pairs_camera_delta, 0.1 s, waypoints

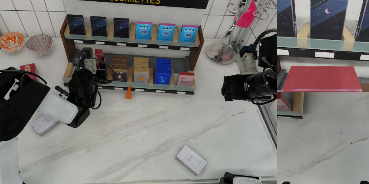R 291 -2 668, -5 11 99, 100 0 5, 70. L -154 -116 797, 4 -79 62, 100 2 -3, 49. Camera 742, 5 -59 -80

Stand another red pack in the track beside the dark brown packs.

R: position x=+0 y=-1 z=-1 rotation rx=-0.1 ry=+0.0 rz=+0.1 grip=+1 | L: position x=-1 y=+12 z=+16 rotation rx=-0.4 ry=+0.0 rz=+0.3 grip=-10
